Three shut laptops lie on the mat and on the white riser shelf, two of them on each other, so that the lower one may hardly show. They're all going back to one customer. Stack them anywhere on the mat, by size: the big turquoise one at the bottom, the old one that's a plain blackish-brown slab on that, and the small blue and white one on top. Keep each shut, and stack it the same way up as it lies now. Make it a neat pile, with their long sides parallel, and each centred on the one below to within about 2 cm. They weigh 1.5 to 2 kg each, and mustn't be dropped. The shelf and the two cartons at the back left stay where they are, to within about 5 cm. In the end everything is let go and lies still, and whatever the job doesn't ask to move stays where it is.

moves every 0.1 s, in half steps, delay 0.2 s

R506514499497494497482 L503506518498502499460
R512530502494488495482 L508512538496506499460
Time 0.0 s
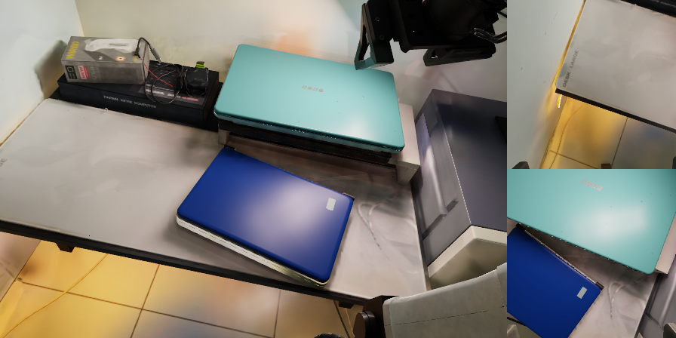C549 R552559348490587548598499522094 L418559318489588547598502518094

R518552500491478492490 L515522561493510497460
R521566499491470492500 L518524579491510498460
R518568500491464492500 L517518586496508499460
R514564499494460495500 L522514587499508502473
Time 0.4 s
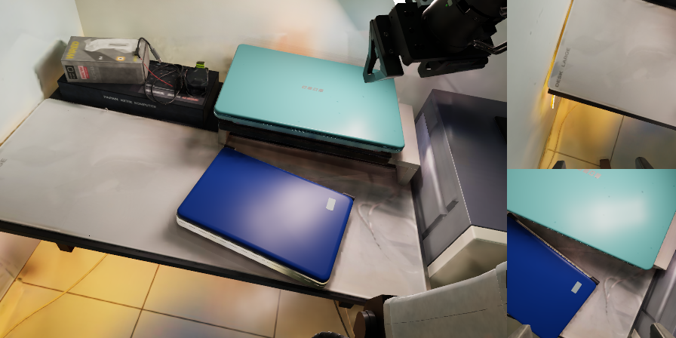C549 R556568347491591540596497528077 L422566326496592540599500510018

R513562497497456497500 L524516581499506502490
R512566494496454499500 L527518581499506502500
R512568489496454502500 L531522579499506502500
R509566486497452503500 L534526579499506502500
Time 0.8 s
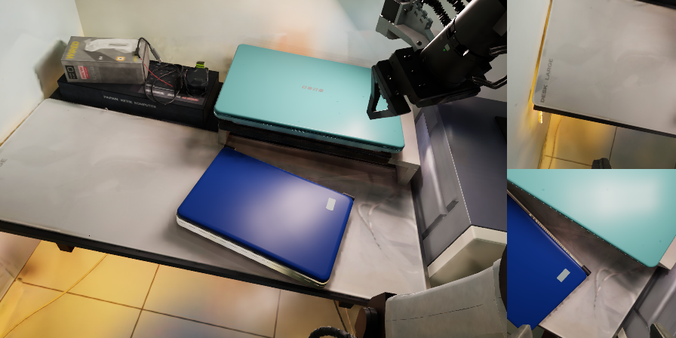C549 R560580345488594532590497543077 L427571338499594535600500503000

R508570484499452504500 L536530576499506502500
R505570478501452508500 L540532574499506502500
R500572474502452510500 L543534571497506503500
R500570472504452511500 L544534569497506503500
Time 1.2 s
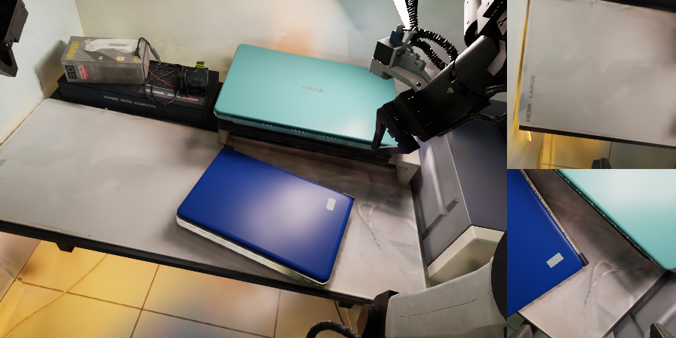C549 R564591342483595526582499557077 L433578347501595531600500498000

R494568469506450512500 L547538566497506503500
R492564465509452515500 L548540562497506503500
R489564463509452518500 L550542559497506503500
R483560460512454517500 L550542553497504503500
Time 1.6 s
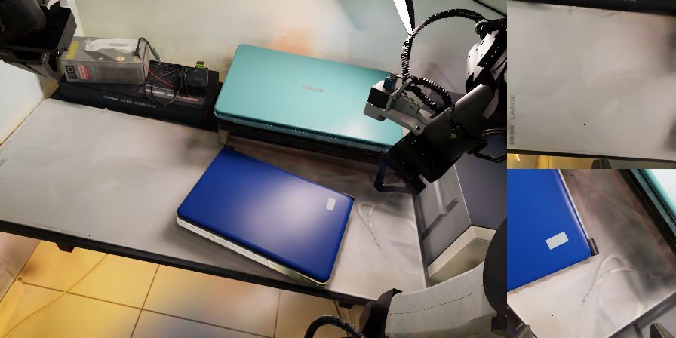C549 R566603336476595520570503571077 L441585356502596527600500491000

R478550464512458517500 L545538547497504503500
R475542467512464517500 L538532539
R477530474513470516500 L529524534500500503500
R478522480510474516500 L524518530500500503500
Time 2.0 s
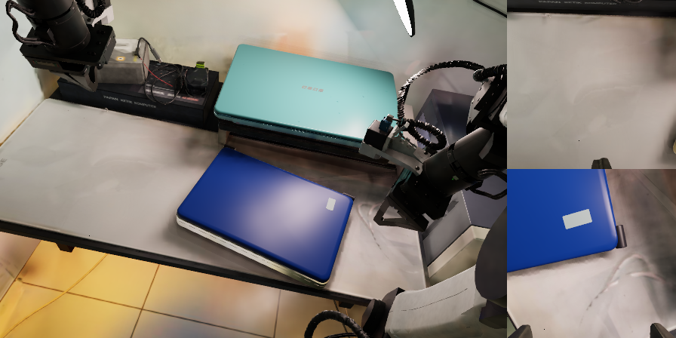C549 R566613330468593518556504583077 L449593362503597523599500486000

R479512485509480515500 L515510525
R477508487507484513500 L514510521
R475510483506488515500 L512510517500498503500
R475512480503490515500 L512510517
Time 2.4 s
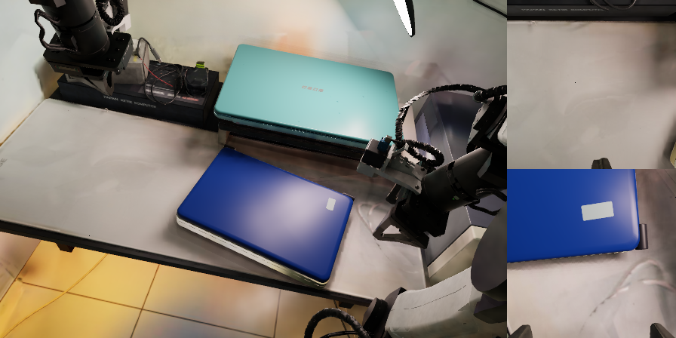C549 R566617328465592519548500588077 L453596365503597523599500485000

R475510480503490515500 L513512519500500503500
R475508483503490515500 L515512517
R475506483503490515500 L515512517500500503500
R476504485503492515500 L510508516
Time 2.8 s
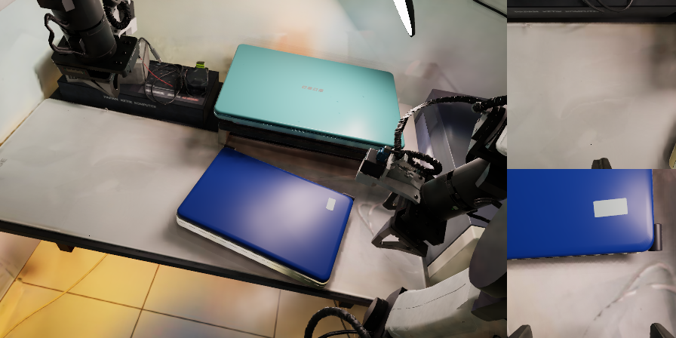C549 R566619326463591519544500590077 L455598366503597522599501484000

R477500487500494516500 L506506515
R476498488500496516500 L503502513
R478498490499498514500 L501500511
R478498490499498514500 L501500511
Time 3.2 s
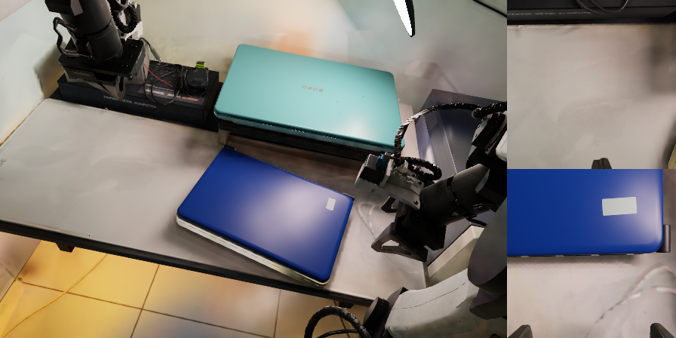C549 R566620326462591519542499591077 L455599366503598522599501483000

R476498488499498514500 L501500511
R476498488499498514500 L501500511
R476498488497498516500 L501500511
R476496488499498514500 L501502508
R476496488496500515500 L501502508
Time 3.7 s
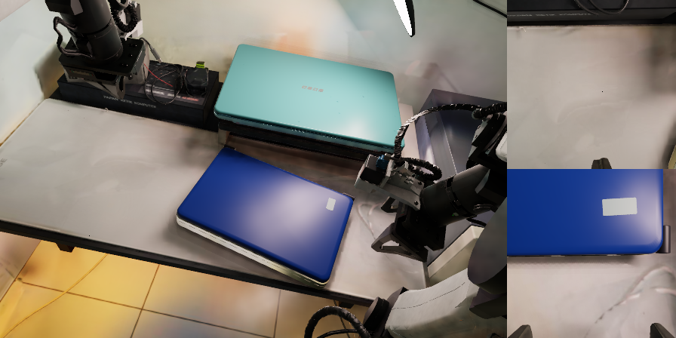C549 R566620326462591519542498591077 L455599367503597522599501483000

R476496488497500513500 L502502507
R476496488497500513500 L502502507
R476496488496500515500 L502502504
R476496488497500513500 L502502504
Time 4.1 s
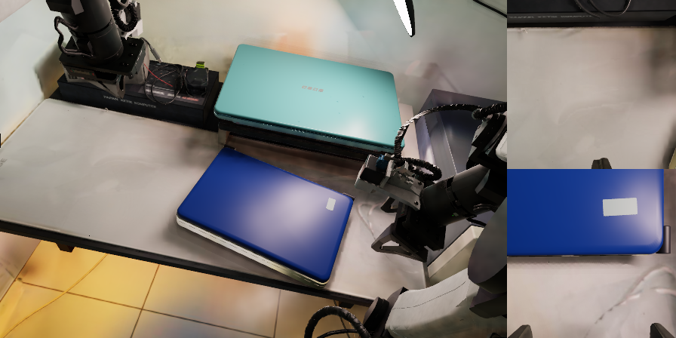C549 R566620326462591519542498591077 L455599367503597523599501484000

R478496490497500513500 L502502504
R476496488497500513500 L502502504
R476496488496500515500 L502502504
R476496488496500515500 L502502504
R476496488497500513500
R476496488497500513500
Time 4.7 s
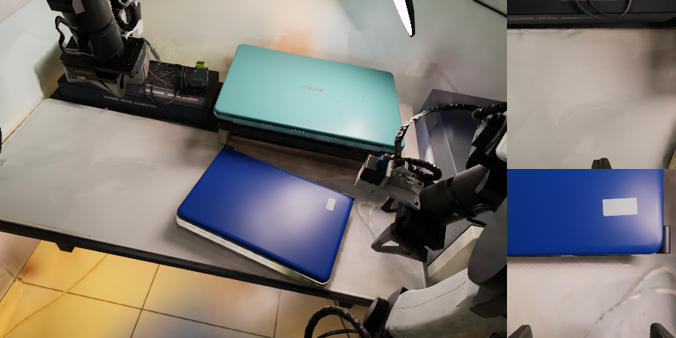C549 R566620326462591519542498591077 L456599368502597523599502484000

R476496488496500515500
R478496490496500515500
R476496488497500513500
R476496488497500513500
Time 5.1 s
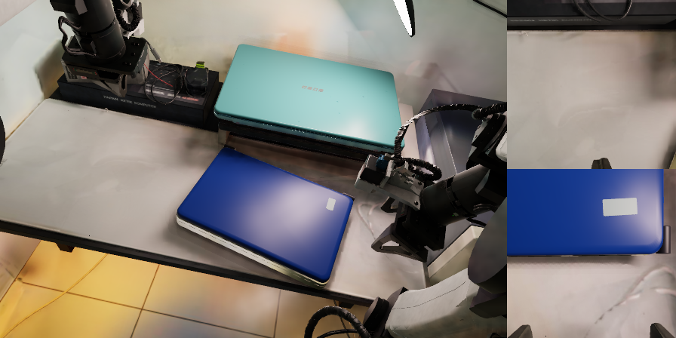C549 R566620326462591519542498591077 L456599368502597523599502484000

R476496488497500513500
R476496488497500513500
R470506489496500517500 L506510499497500500500
R465516489496500517500 L512520502
R458536492496500517500 L526540509494502501500
R456550497496500515500 L537556515494504501500
R451544506496500515500 L545568521494504501500
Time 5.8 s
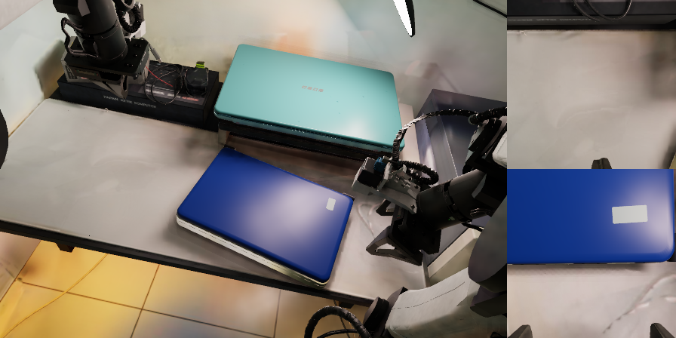C549 R563623324457589518542502591077 L457601368502598521599502484000

R449530515499502514500 L545570527
R441504524504500521500 L546568529500502500500
R430488526506498528500 L544566531
R424476526507494536500 L540564527501502498500
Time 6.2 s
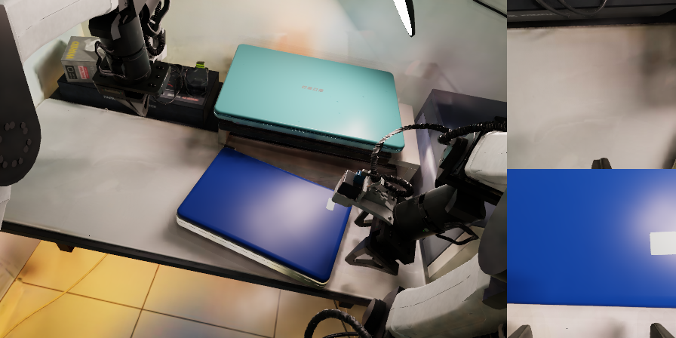C549 R555629325452586515539505592077 L465612370501599516598502481000

R408466531510486544500 L535562526
R397464535512480546500 L522554520
R394460538515476545500 L513548516
R398458540514476543500 L508550506
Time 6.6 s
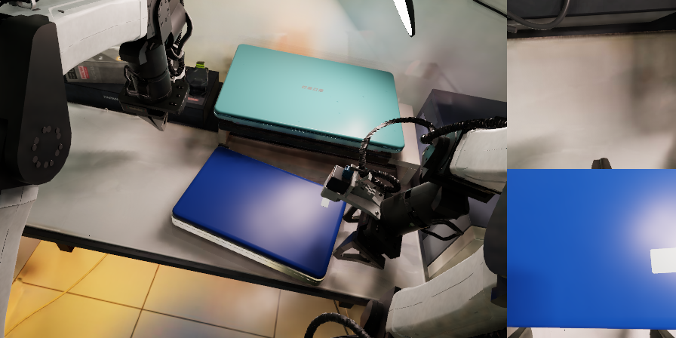C549 R549630328448584513536508593076 L471622373502599516598502479000

R402460544513476541500 L506558499500500500500
R405460544512476539500 L505556497
R406460542512476539500 L504552498
R408460541512478536500 L501540496
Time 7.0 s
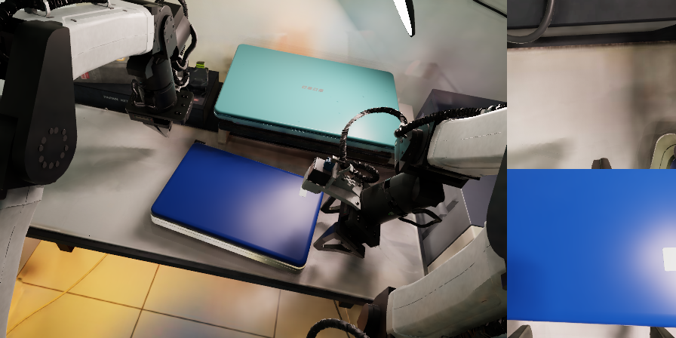C549 R542629331443582509527509596076 L472627374502599517598501480000

R406460539512478536500 L501530493
R404460538512476536500 L501522486497502500500
R403460537511476534500 L502520478
R400460537511474534500 L511518468494504498500
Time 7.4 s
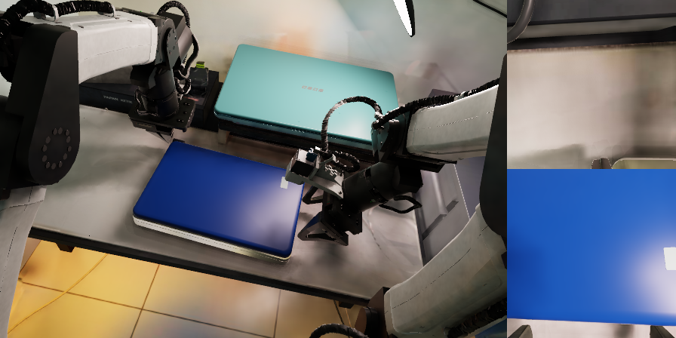C549 R535629335440580505520509598076 L471630374500598518598504480000

R390458534514470537500 L520514457491504495500
R386458529515468538500 L522512432482506490500
R500500500500500500500 L500500500500500500500
R500500500500500500500 L500500500
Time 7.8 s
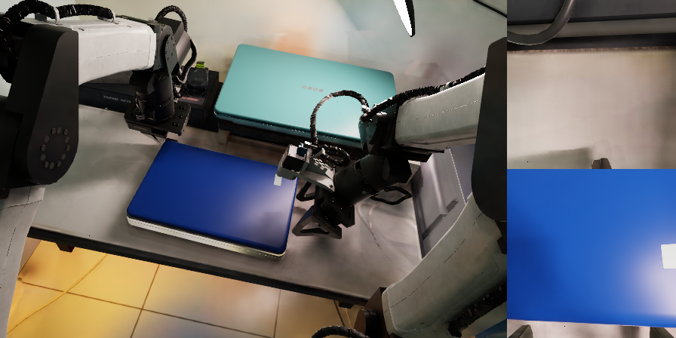C549 R534630337442582501519512597076 L467632374494598520598510482000

R505498497503500505500 L507498503
R505498497503500505500 L507502495
R501494498503498505500 L505504494
R497494500503498505500 L505504494
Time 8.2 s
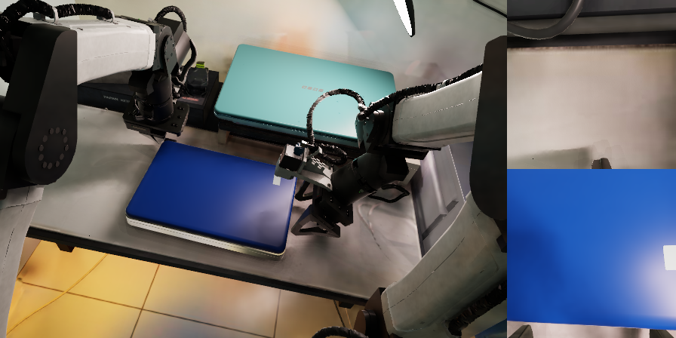C549 R534630337443582501519512597076 L467632375493598520598510482000

R496494499 L505504494
R497494500 L505504494
R497494500 L510504500498502493500
R497494500 L519502515496504486500
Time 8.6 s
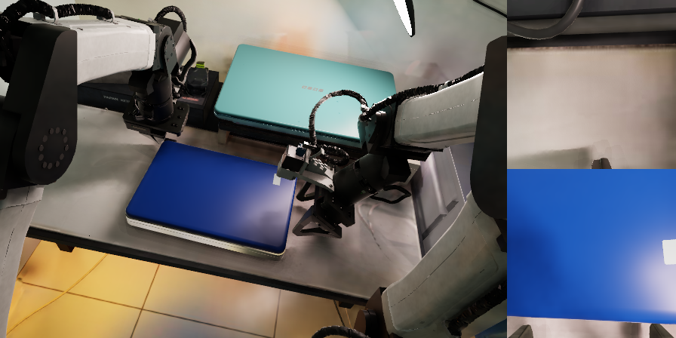C549 R534630337443582501519511598076 L467632375494598520598510482000

R497494500 L521502522495506483500
R496494499 L517502517496506486500
R497494497 L514506499494506488500
R498496499 L506506489494504492500
R498496499 L503506490494504495500
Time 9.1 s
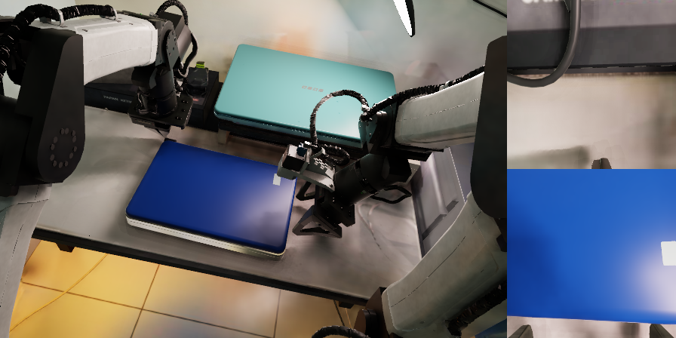C549 R534630337442581502518511598076 L470632379499598521598505482000

L502504491495504496500
R498498499 L502506491495504496500
R498498499 L499504492495504496500
R498496499 L499506492494504498500
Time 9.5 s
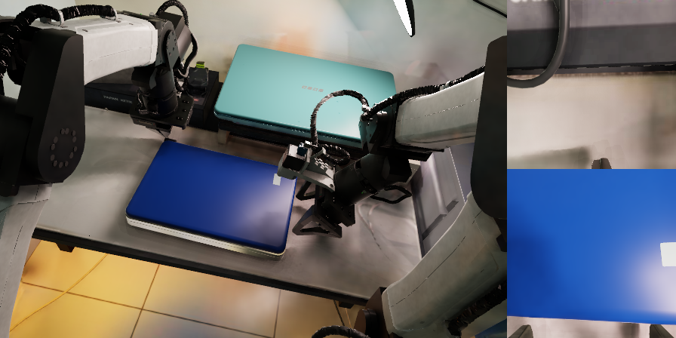C549 R534630337441581502518511598076 L471632378500598521598504481000

L499506492494504498500
L499506492494504498500
L499504492494504498500
L499504492495504496500
L501504493
L501504493
L501504493
L499506492
L499504492
L499504492
L499506492
L499504492
L499504492
L499504492
L499504492
L499504492
L499504494
L498504493
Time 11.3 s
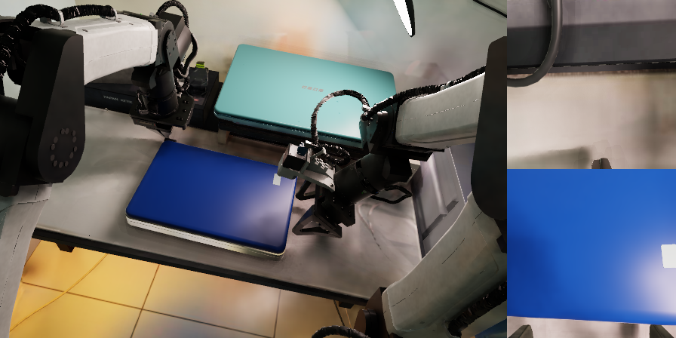C549 R534630337441581502518511598076 L471632378501598521598503480000

R505502509504502498500 L498504493
R513502526513504493500 L498504493
R515502535519506490500 L498504493
R513502534518504491500 L498504493
R512508523512504492500 L497504495
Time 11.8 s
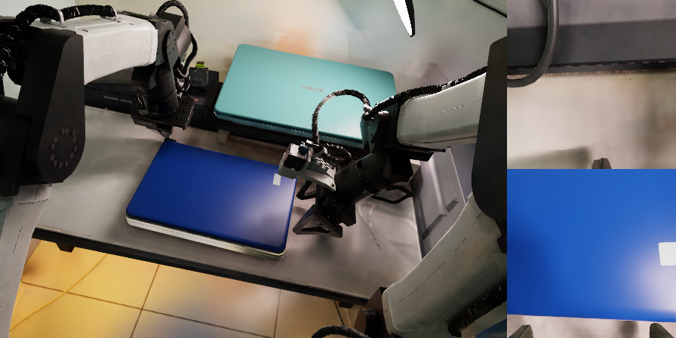C549 R534629338441581504519508598076 L471632378502598521598503480000

R511512514506504492500 L497504495
R511512512503504493500 L495504496
R511512509503504493500 L495504496
R511512509502504491500 L495504496
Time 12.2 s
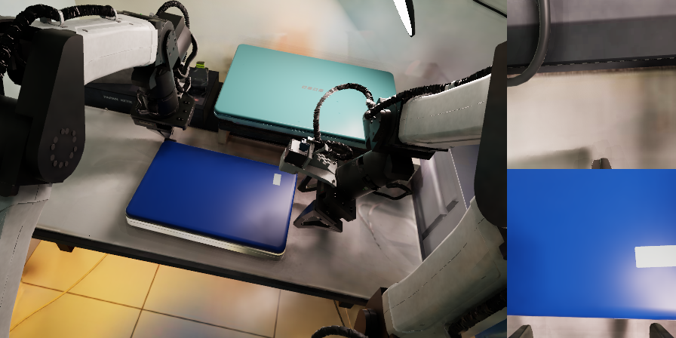C549 R535628340442581508519504598076 L472632378502598520598502479000

R509512508502504491500 L494504498
R509512508502504491500 L494504498
R509512508503504493500 L494504498
R509512508502504491500 L494504498
R509512508502504491500 L494504498
R509512508502504491500 L494504498
R509512508502504491500 L494504498
R509512508502504491500 L494504498
R509512508502504491500 L494504498
R509512508502504491500 L497502497
R509510508502504494500
R506508505 L500504497
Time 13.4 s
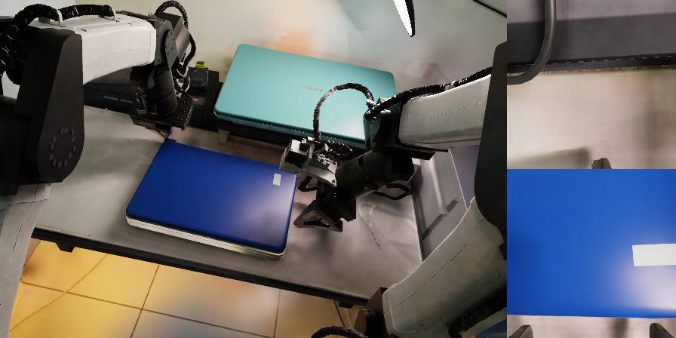C549 R535629341443582509520503598076 L471632378502598520598502479000

R505504504
R502504501
hold
L500504497
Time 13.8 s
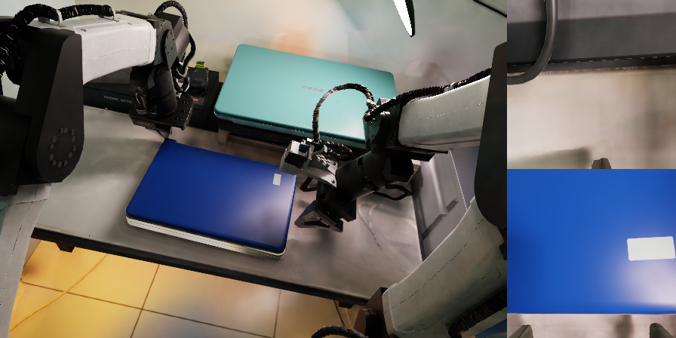C549 R536629341444582510521502598076 L471632378502598520598502479000

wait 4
R497500500 L502500501502498501500
R494500501 L503496505503498500500
R481494505501496506500 L505492509506498499500
R468488508502494510500 L507490513507500498500
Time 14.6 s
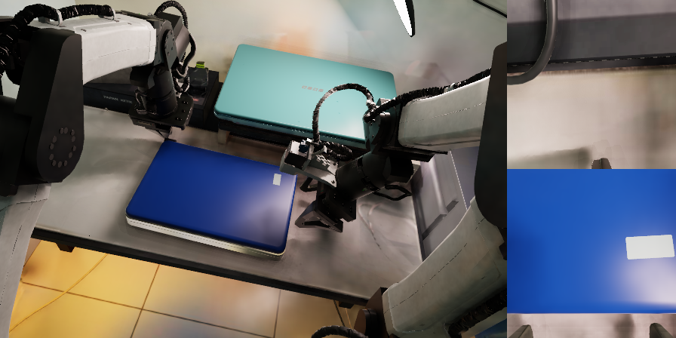C549 R536630341444582510521502598076 L471632378502598520598502479000

R447476511504488521500 L509486515508498499500
R428464516508484532500 L510484519510498498500
R424460521509484536500 L509484518510498498500
R411456523511478540500 L509484518510498498500
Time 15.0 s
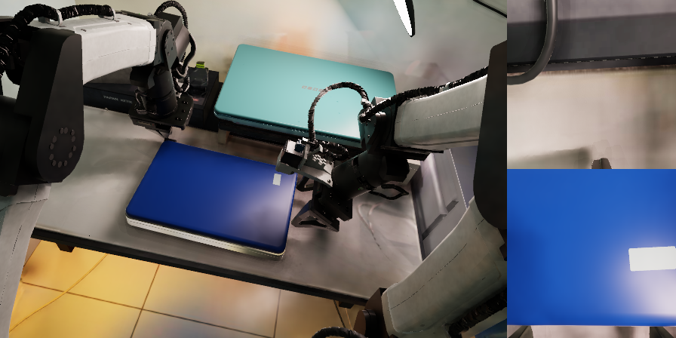C549 R534630341444582510521503598076 L471632378502598520598502479000

R404456523511476540500 L509484518510498498500
R403458524510476539500 L509486515508498499500
R404460523508476538500 L509486508508500499500
R405466521507476536500 L510486500507500498500
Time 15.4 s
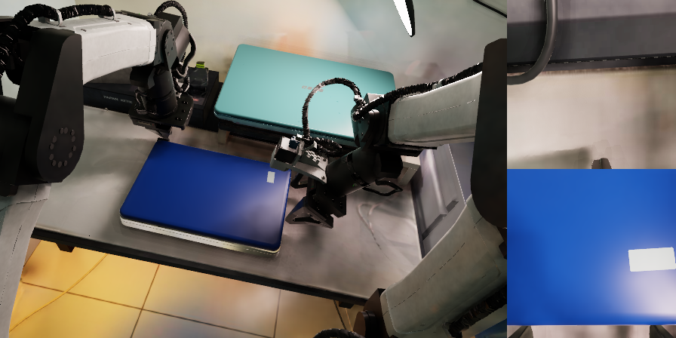C549 R530628343442581509518502598076 L471632378502598520598502479000

R411464520507478536500 L509488492506500499500
R415464519506478533500 L510480488
R423466515506480533500 L510472482504500498500
R430468510505482532500 L509464476503500500500
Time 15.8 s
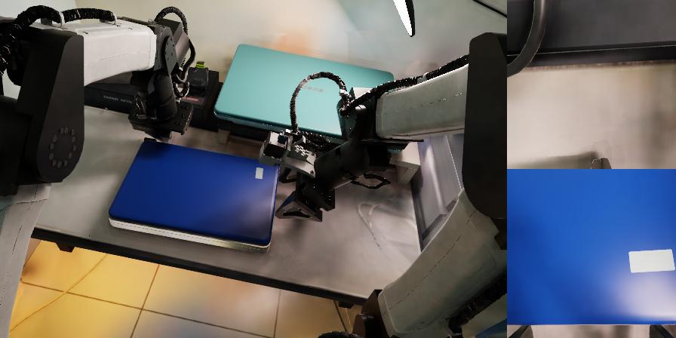C549 R525628345440580506513502599076 L471635376502598519598502479000

R435472504503482528500 L503470456493500502500
R436476497498482524500 L496478432485498503500
R436482489494482521500 L486484406472498506500
R440486482490482518500 L477494386461496507500
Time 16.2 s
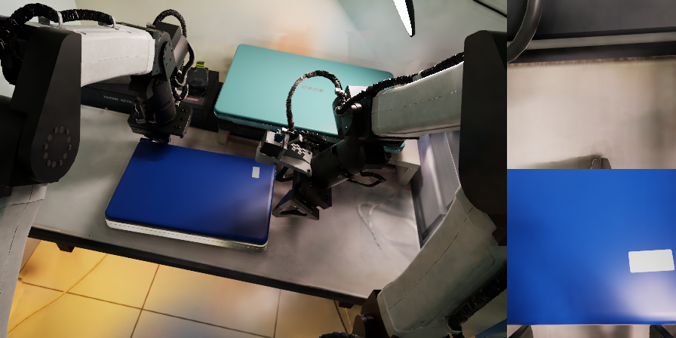C549 R525628345440580506513502599076 L470634376503598520598502480000

R438488478490478515500 L469500377455494507500
R435490475489476514500 L461506368452492508500
R429490473489474514500 L457508362451490506500
R500500500500500500500 L500500500500500500500
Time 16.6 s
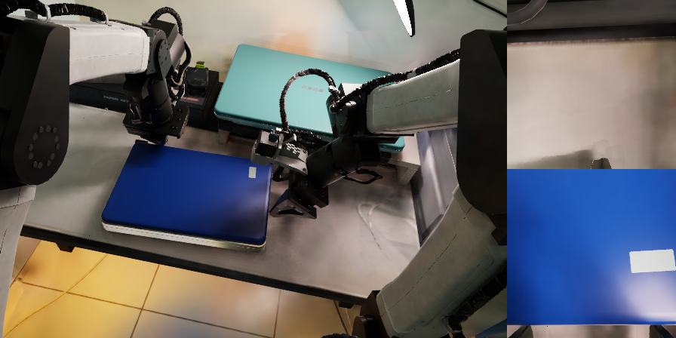C549 R523628345443582504510502600076 L469632372502598520598501482000

R500500500 L500500500500500500500
L504500501
R496498499
R495494503 L504498498
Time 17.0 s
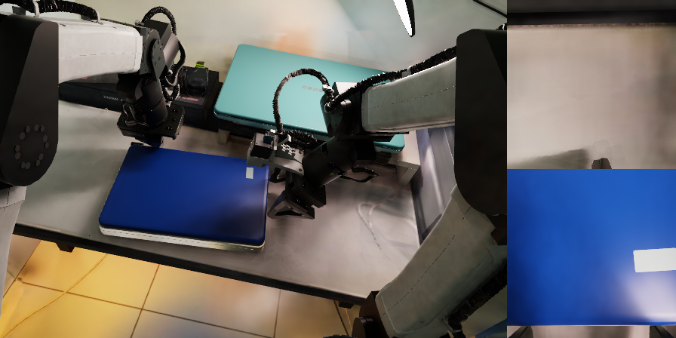C549 R523629343444583502509503600076 L468632371503598520599501483000

R495494503 L504498498
R495494503 L504498498
R495492506501498498500 L502498501
R495492509502498494500 L499498504
R497492516502498481500 L498498509
R498490522502498468500 L497498513
R487484523503496471500 L497498516
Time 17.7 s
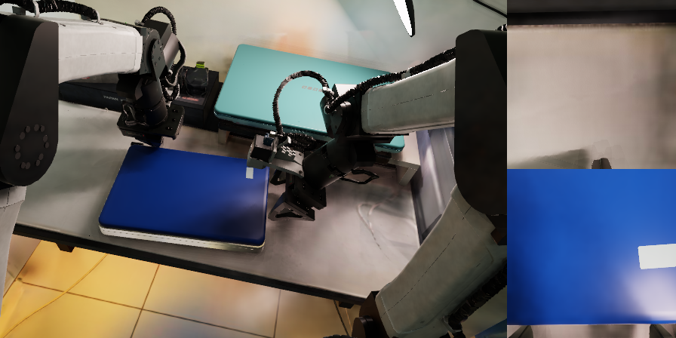C549 R523630344446584503510503599076 L468632371503598519599501483000

R480482518501496477500 L496494517
R460476508500494497500 L496492515
R439470505499488514500 L496490512
R420464500499486527500 L496490512
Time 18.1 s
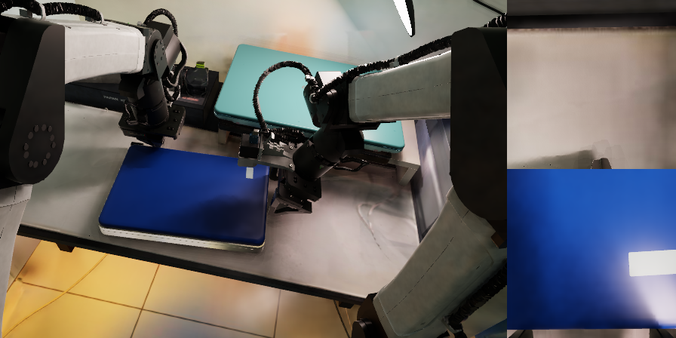C549 R523629345460592503509501600076 L468633372502598518598501483000

R404456497499484536500 L496490512
R396458495498482537500 L496490512
R389458494500480538500 L494490511
R387456496501480540500 L490490510500500500500
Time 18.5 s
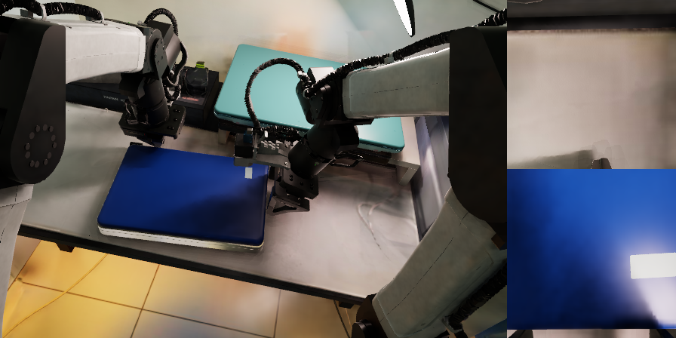C549 R521628345462592502509502600076 L468633372502598518598501483000

R389458500502480538500 L487490507497498500500
R389458503504480537500 L478492505493498502500
R388458504505480538500 L472494500489496501500
R387458506505480538500 L468496495486496501500
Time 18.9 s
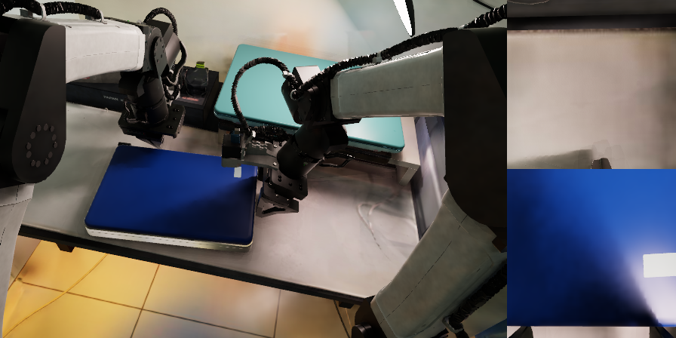C549 R516627343461592500507503600076 L467633372502599517599501483000

R387460506505482538500 L465496489485496503500
R390460508505482538500 L466496488482496503500
R390460511508480538500 L467494486482498503500
R400464512507480536500 L467496486482498503500
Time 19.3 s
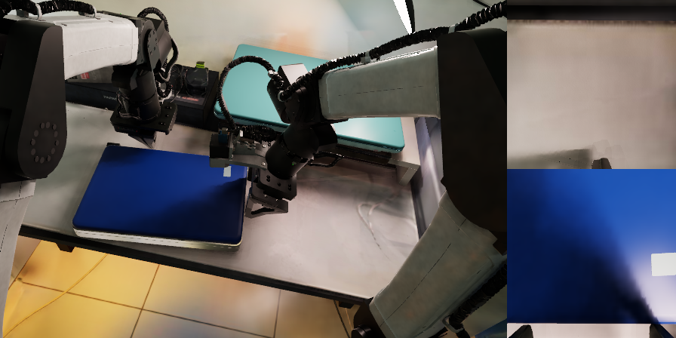C549 R512627342461592499506504600076 L463633371500600510599501486000

R410468512508482535500 L464496481479496504500
R436482512507486526500 L465496479479496504500
R460494514506490518500 L465498479479496504500
R487500513505496507500 L471496479482498503500
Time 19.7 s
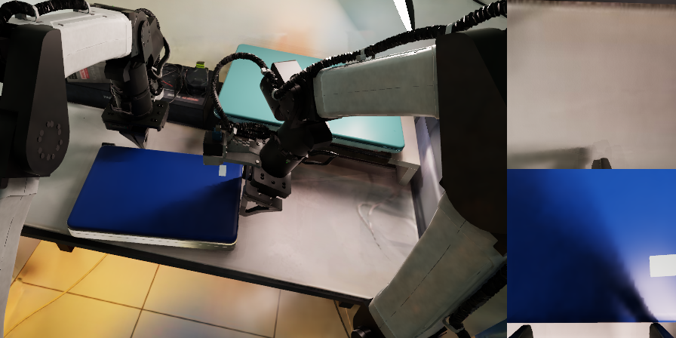C549 R510626342460592499506503600076 L458633370499600501599501488000

R516508513504500498500 L474496481485498503500
R528484513504502495500 L481496485489500501500
R541462510503502493500 L488494490493500502500
R535460508503500493500 L491494492
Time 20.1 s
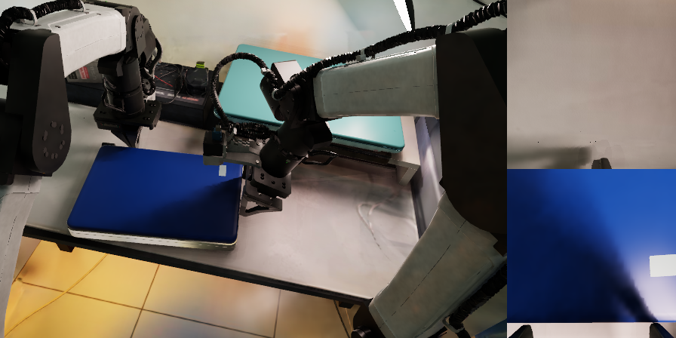C549 R511626343460592500507503600076 L456633369498600495599501489000

R526444506505496494500 L493496497
R517442504505494497500 L491496498
R519440502503494497500 L491494498
R517444501501494498500 L491494498
